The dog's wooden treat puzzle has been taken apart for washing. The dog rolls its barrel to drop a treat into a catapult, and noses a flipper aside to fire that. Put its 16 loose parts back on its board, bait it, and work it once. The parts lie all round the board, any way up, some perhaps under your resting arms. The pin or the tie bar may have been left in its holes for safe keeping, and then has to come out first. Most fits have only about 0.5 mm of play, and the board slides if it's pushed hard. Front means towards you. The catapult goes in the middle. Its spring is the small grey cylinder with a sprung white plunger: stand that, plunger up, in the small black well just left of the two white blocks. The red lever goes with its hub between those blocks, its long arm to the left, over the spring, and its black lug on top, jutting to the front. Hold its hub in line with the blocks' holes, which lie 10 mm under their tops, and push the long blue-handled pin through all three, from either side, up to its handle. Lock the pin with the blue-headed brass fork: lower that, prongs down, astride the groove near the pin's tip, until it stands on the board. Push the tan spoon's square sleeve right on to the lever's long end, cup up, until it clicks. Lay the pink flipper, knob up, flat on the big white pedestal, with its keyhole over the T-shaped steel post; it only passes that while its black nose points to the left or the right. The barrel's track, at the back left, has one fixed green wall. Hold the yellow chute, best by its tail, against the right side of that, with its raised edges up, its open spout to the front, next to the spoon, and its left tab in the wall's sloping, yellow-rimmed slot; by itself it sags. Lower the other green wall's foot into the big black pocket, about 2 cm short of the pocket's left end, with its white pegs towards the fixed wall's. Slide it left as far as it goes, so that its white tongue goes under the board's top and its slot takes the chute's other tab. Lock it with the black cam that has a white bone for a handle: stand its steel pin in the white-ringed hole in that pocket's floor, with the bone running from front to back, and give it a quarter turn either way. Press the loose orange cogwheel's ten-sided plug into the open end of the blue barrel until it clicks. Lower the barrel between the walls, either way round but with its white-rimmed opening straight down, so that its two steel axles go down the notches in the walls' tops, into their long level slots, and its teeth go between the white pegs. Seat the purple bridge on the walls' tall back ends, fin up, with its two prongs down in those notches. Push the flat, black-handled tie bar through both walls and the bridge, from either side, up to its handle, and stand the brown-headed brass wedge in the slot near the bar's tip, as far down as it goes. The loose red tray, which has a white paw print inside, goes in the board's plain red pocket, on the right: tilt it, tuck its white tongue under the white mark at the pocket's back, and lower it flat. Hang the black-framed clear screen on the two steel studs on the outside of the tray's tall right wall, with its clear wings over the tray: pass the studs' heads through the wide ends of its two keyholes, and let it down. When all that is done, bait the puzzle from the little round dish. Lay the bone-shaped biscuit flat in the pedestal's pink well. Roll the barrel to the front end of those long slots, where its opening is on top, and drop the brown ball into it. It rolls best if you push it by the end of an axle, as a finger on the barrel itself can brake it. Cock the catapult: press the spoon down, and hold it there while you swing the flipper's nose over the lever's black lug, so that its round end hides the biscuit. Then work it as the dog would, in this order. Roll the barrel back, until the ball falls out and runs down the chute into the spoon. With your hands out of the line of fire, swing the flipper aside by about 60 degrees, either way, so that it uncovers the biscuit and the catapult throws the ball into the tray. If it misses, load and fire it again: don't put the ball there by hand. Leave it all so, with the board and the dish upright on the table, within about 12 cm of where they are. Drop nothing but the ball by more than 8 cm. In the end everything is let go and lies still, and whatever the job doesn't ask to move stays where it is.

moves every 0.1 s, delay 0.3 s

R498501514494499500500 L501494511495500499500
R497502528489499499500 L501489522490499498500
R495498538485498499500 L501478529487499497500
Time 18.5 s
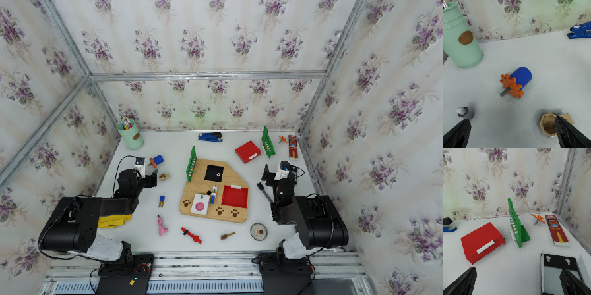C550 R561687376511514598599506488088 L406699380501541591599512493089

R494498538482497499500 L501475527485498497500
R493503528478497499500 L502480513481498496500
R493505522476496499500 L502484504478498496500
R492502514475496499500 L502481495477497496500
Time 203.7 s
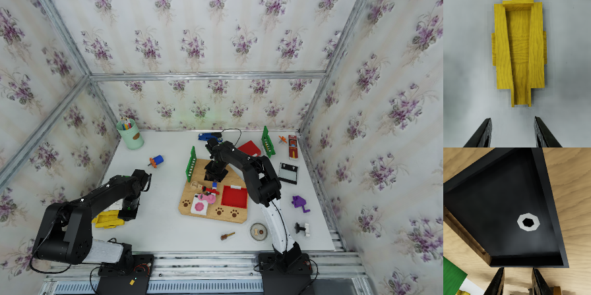C550 R484716374470595496581523445028 L393711328458591494491502600045

R479492515507498510500 L502501504503499497500
R479492514506498510500 L502501504503500497500
R479492514506498510500 L502501504503500497500
R479492514506498510500 L502501504503500497500
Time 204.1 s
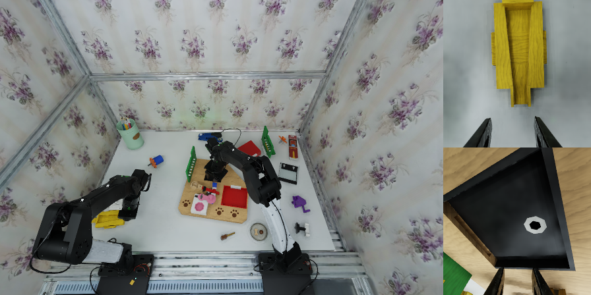C550 R484716375470595497580524445028 L393711328459591494491502600045

R479492514507498510500 L502501504503499498500
R479492514507498510500 L502501504503499498500
R481492514506498509500 L502501504503499498500
R483493512506498507500 L502501504503499498500
R484493512506498507500 L502501504503499498500
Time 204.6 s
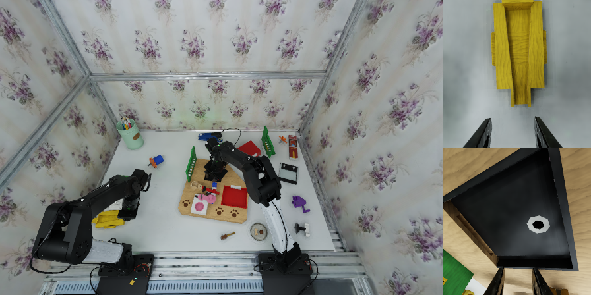C550 R483715376468595498580526445028 L393711328459591494491502600045

R484493512506498507500 L502501504503499498500
R484493512506498507500 L502501504503499498500
R484493512506498507500 L502501504503499498500
R484493512506498507500 L502501504503499498500
R484493512506498507500 L502501503502499498500
R486494511505498506500 L501500502
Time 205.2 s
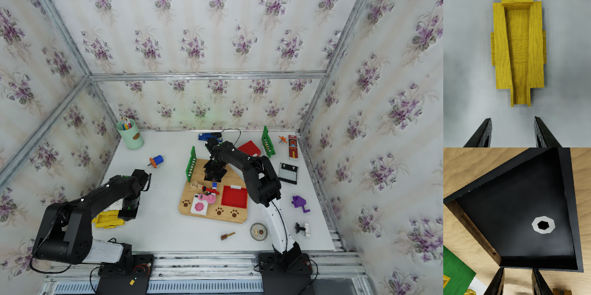C550 R482715376467594498579526445028 L394711329459591495491502600045

R489494509504499505500
R492495507503499503500
R495496505503499502500
R495496505503499502500
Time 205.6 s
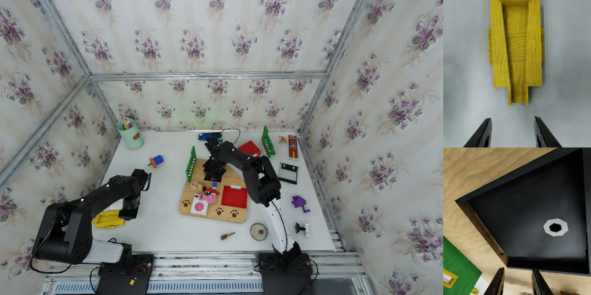C550 R480715378464593500579531446028 L394711329460592495491501600045

R496496505502499502500
R497496504
R497497503
R496497503
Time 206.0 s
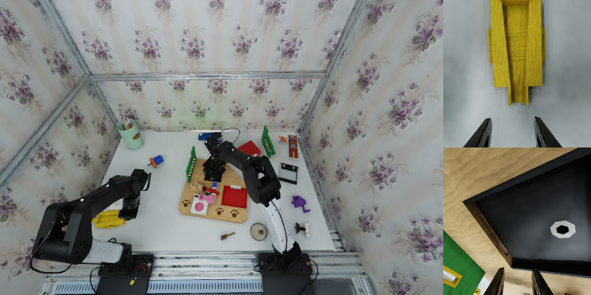C550 R480715378463593501578532447028 L394711329460592495490501600045

R496497503
R496497503
R497497503
R497497503
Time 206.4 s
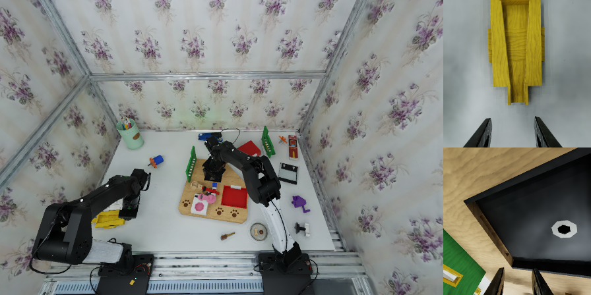C550 R480715378463593500578532447028 L394711329461592496490501600045

R497501503502499501472
R497505502502499501472
R496508502502499501490
R497510501
R498512499
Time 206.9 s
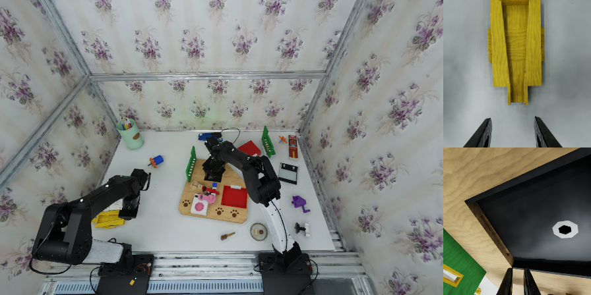C550 R479715379462592501578533447000 L394711329461592496490501600045

R498513499
R494509496
R490506493499499501500
R486503490499498502500
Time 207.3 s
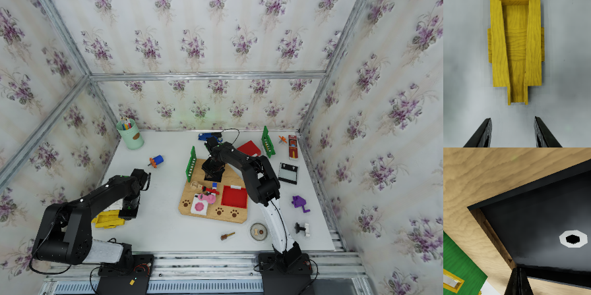C550 R479717379461592502578534447000 L394711329461592496490501600045

R484501488499498503500
R482501487498498503500
R482500487498498504500
R479500485498498504500
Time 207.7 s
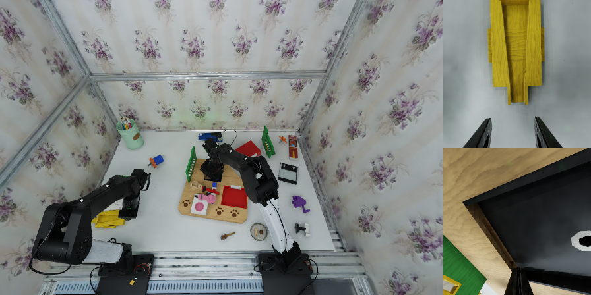C550 R475717378460592501578535449000 L394711329461592496490501600045

R475500483498497504500
R471500481498496504500
R468500479499496504500
R465500477499495504500
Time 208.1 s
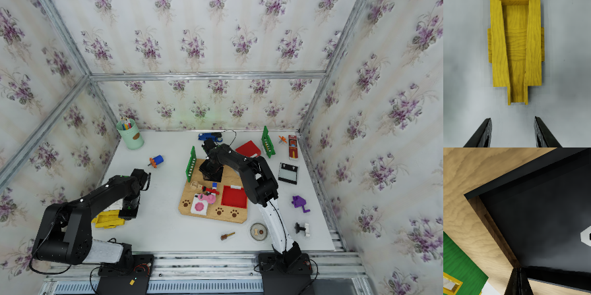C550 R475717378460592501578535447000 L394711329461592496490501600045

R465501477498495504500
R465502477498495505500
R476503483498498503500
R491505495499502500500
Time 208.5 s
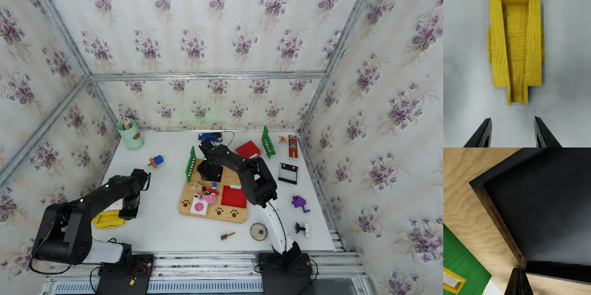C550 R469716375459591501578536449000 L394711329461592496490501600045

R499505501500503498500
R504506504501504497500
R507506506501504496500
R508507507501504495500
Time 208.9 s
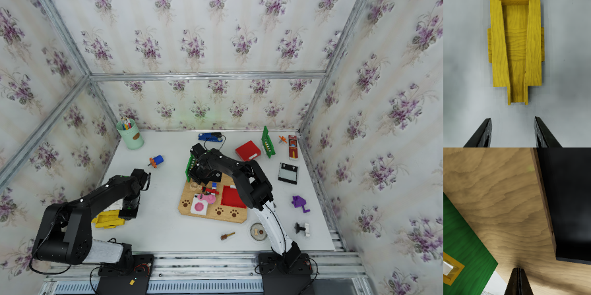C550 R463717370457590499579537451000 L394711329461592496490501600045

R510507507502503495500
R512508508502503495500
R512508507501503495500
R512508507501503495500
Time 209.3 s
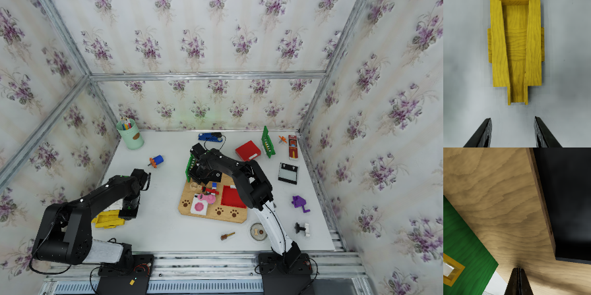C550 R463717371457590499578537450000 L394711329461592496490501600045

R512508507501503495500
R512508507501503495500
R511508506501503495500
R510507505501503495500
R509507503501502496500
R508507502500502496500
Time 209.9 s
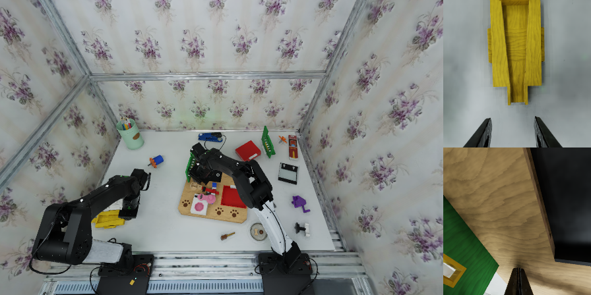C550 R464717372458591500578537449000 L394711329461592496490501600045

R508507502500502496500
R508507502500502496500
R508507502500502496500
R508507502500502496500
R507507502500502496500
R507498503501502497500
R508490504500501497500
R519489508
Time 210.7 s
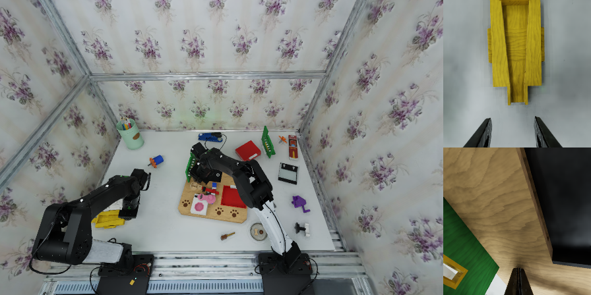C550 R464717372458591501578536449000 L394711329461592496490501600045

R526488511
R519489507
R517490505501497502500
R513491501501496502500
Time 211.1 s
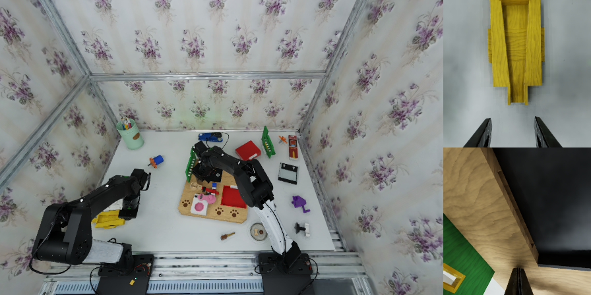C550 R470717375463593502578533446000 L394711329461592496490500600045

R511490500501496503500
R507488500501496504500
R501488500502496505500
R496489498502495505500
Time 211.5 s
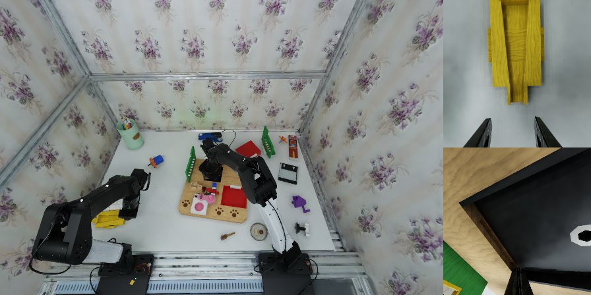C550 R478719379465594502578530445000 L394711329461592496490500600045

R494490497502495505500
R494493496502496504500
R493496496502497504500
R493498496502497504500
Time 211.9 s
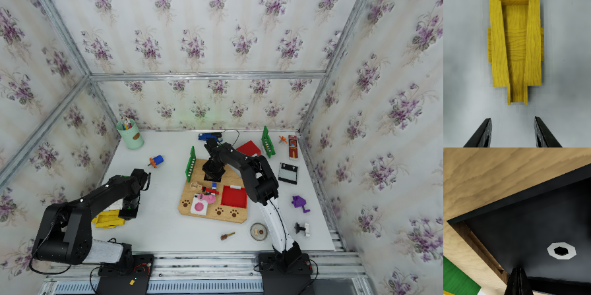C550 R480719379465594501578530445000 L394711329461592496490500600045

R491499495501497504500
R490501494501497504500
R490501495501497504500
R490501495501497504500
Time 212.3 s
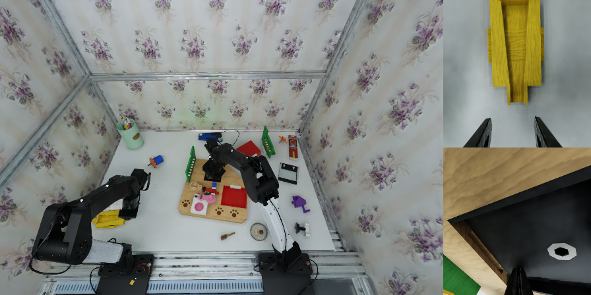C550 R480719379464593502578531446000 L394711329461592496490500600045

R490501495501497504500
R490501495501497504500
R490501495501497504500
R490501495501497504500
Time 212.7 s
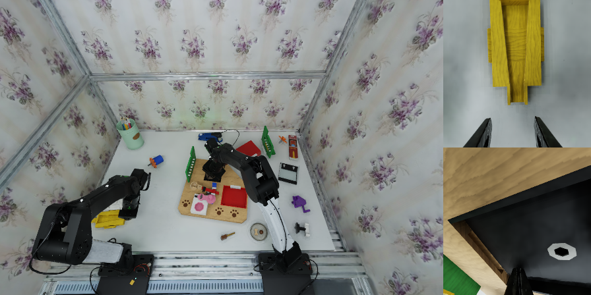C550 R480719379464593502578531446000 L394711329461592496490500600045

R490501495501497504500
R490501495501497504500
R492500496501497504500
R494499497501497503500
R490499495500497504500
R486499493500496504500
R483498490500496504500
R479498488500496505500
R476498486499496506500
R472497483499495507500
R468497480498494507500
R467497479498494507500
R469497479497495507500
R469497478496495507500
R468497475495495507500
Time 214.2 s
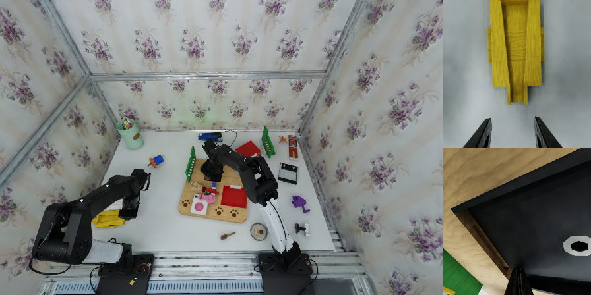C550 R476719379463593503578533447000 L394711329461592496490500600045

R465496473496495507500
R461497471496494507500
R458496470496493508500
R455496468496492508500
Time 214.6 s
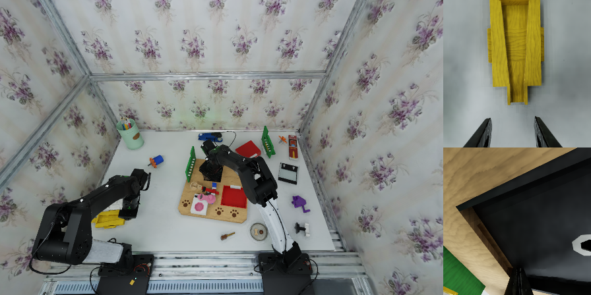C550 R476719379464593504578533446000 L394711329461592496490500600045

R453496467495492509500
R456497469495492509500
R461497472495493509500
R467498475495493508500
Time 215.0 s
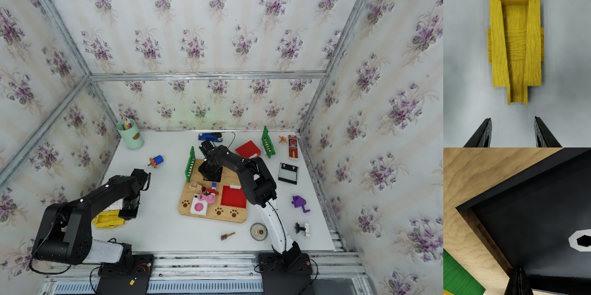C550 R475719378467594506578531445000 L394711329461592496490500600045

R470498477496494508500
R471498478496494507500
R474498480496494507500
R476498481496494506500
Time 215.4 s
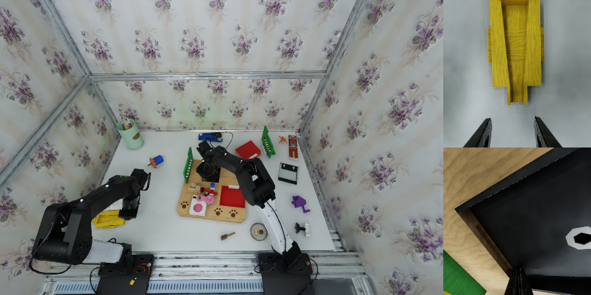C550 R473719378467594507577531445000 L394711329461592496490500600045

R476498481496494506500
R476498481496494507500
R476498481496494507500
R476498481496494507500
R476498481497494507500
R476498481496494507500
R476498481496494507500
R476498481496494507500
R480499481494492509500
R483501482491489511500
R479499480491489512500
R475498478492489512500
R473497476494491510500
R470497475494491510500
R468497474494492510500
R466497473494492510500
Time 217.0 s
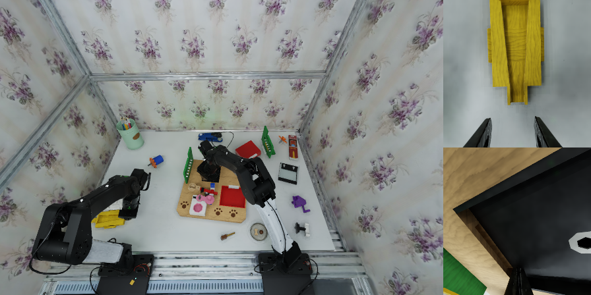C550 R473719378464593503578532446000 L394711329461592496490500600045

R465497472494492510500
R463497471494491510500
R462497470494491509500
R461497470495492509500
R464498472495492509500
R466499474495493508500
R470499477496493507500
R472499480497494507500
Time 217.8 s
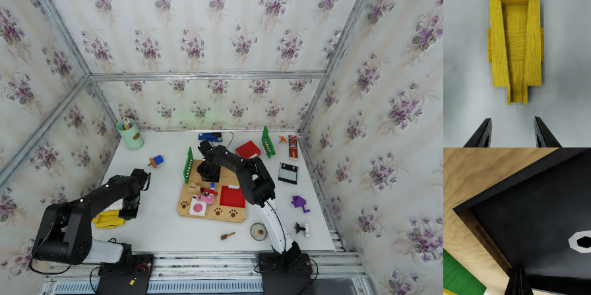C550 R473719378465593503578532446000 L394711329461592496490500600045

R474500482497494506500
R476500484498495506500
R476500484498495506500
R478500486498495505500
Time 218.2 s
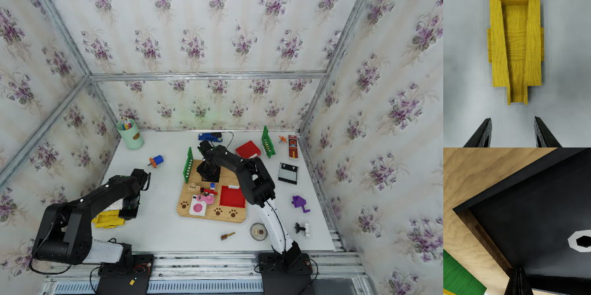C550 R473719378465594504578531445000 L394711329461592496490500600045

R480499488499496505500
R482499490499496504500
R482499489499496504500
R482499489499496504500
R481499489499496504500
R481499489499496505500
R481499489499496505500
R481499489499496505500
R481499489499496505500
R481499489499496505500
R482499490499497504500
R483494491499497505500
R484489493499497506500
R480487490499495508500
R476485488498494509500
R476485488498495509500
R473484486498494510500
R470484484497493511500
R469483483497493512500
R467483481496493512500
R465483479496492513500
R464483478496492513500
R464484478496492513500
R464484478496492512500
R464485477496492512500
R464485477496492512500
R464485477496492512500
R465485478496492512500
R465485478496492512500
R465485478496492512500
R465485477496492512500
R465485478496492512500
R465485478496492512500
R465485478496492512500
R465485478496492512500
R465485477496492512500
R462484476495491513500
R459483474495491514500
R457483473495491514500
R456483472495491514500
R456483472495491514500
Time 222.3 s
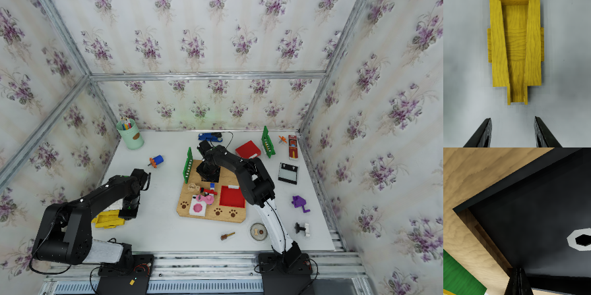C550 R473719377465594504578531445000 L394711329461592496490500600045

R457483472495491513500
R457484473495491513500
R458484473495492513500
R461486474495492512500
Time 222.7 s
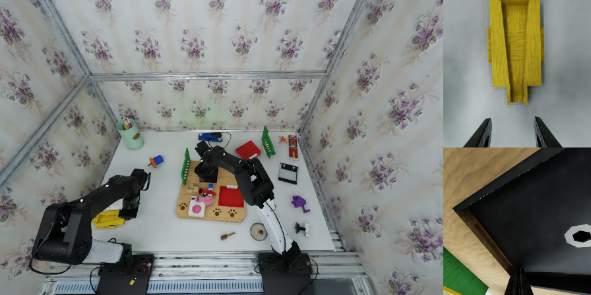C550 R470719376464593503578532446000 L394711329461592496490500600045

R463487475496493512500
R466488477496493511500
R468488479496493510500
R468488478496493511500
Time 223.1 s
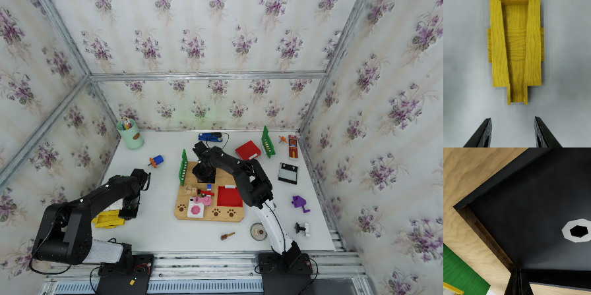C550 R468718375464593503578532446000 L394711329461592496490500600045

R468488478496493511500
R468488478497493511500
R468488478497492511500
R468488478497492511500
R468489478497492511500
R468488478497492511500
R468488478497492511500
R477492485498495507500 L494512502501500499500
R487495491499497504500 L487523504
R496498497499498502500 L485530502
R504500502500500500500 L488532499
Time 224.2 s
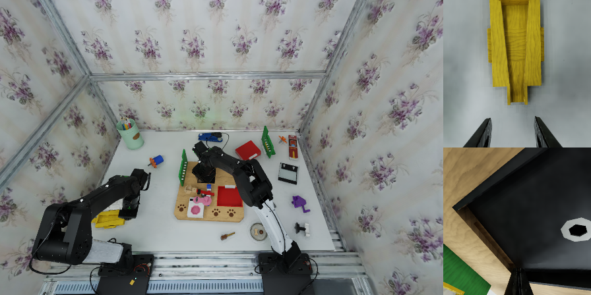C550 R468718375464593503578532446000 L394711330461592496490500599045

R503500502 L494523501
R502499501 L497515502
R498487497 L499509502
R497477496 L499507499
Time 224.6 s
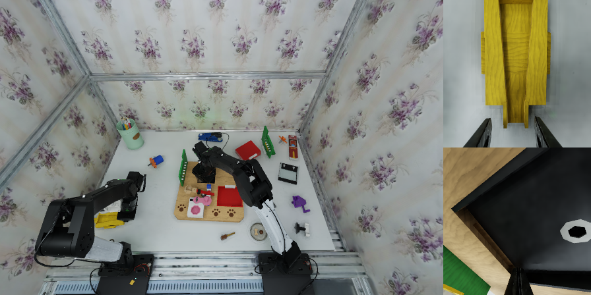C550 R468719375464593503578532446000 L389718330461592495488500599045

R505464504502497503526 L500507496
R514453514505495504526 L500507494
R536452530513491504518 L500507494
R553449542520488505500 L500507494
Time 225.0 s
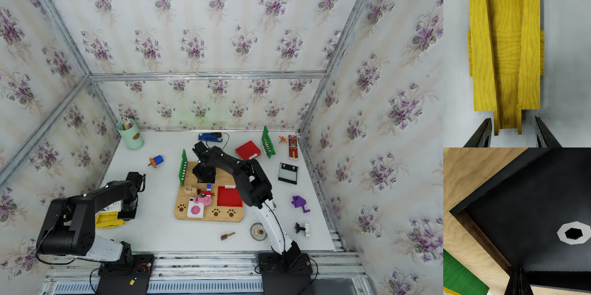C550 R468717375465594503578530445008 L389719332462592499489497599045

R565447549527485504500 L500507494
R567447551531483503500 L500507493
R566450548534481501500 L500507493
R566453544535479498500 L500505494
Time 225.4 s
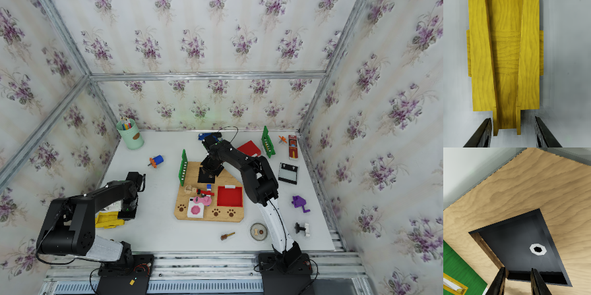C550 R485712385466593509581534452025 L389719332462592499489497599045

R569454539536479494500 L500504496
R571453537537479492500 L500504496
R573452532537480488500 L500504496
R575451529538480485500 L500504496
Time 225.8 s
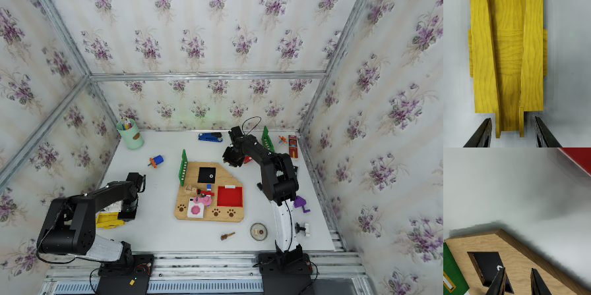C550 R511707397467591526587540471025 L389720331462592498489498599045

R576452523537481481500 L500504496
R577452518536482479500 L500503497
R572454514533483477500 L500502498
R567455511531484476500
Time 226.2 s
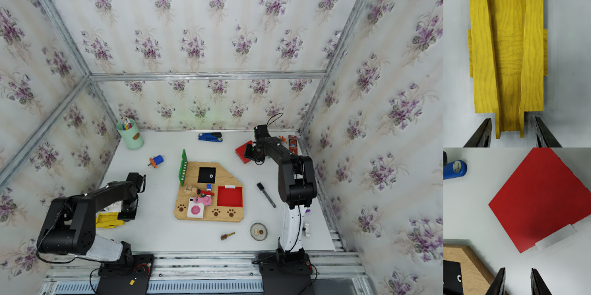C550 R539702403475586545594532492025 L389720331462592497490499599045

R547464517527486480500
R529474522523488483500
R511475522518490489500
R500477517514492494500
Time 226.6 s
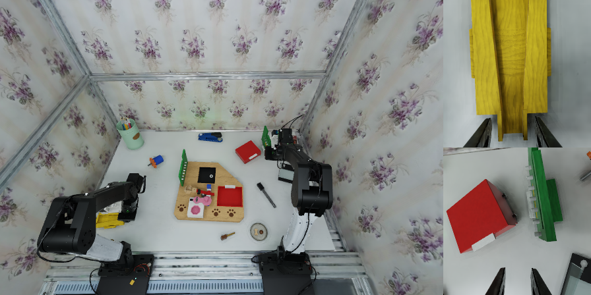C550 R563699403487580559599512505025 L389721330462592497490499599045

R497481511510494497500
R496483509508496499500
R496485507507496500500
R496485507507497500500
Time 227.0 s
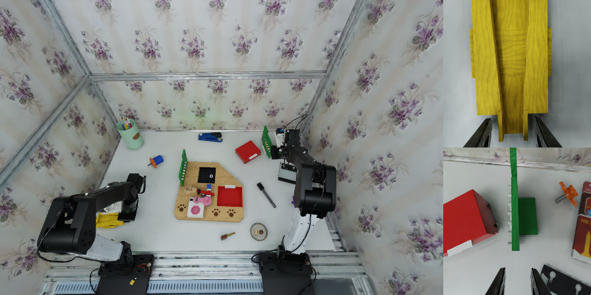C550 R567697406491575565599502512025 L389721330462592497490499599045

R496485507507497500500
R495485506507497500500
R496486506506497500500
R496486506506497500500
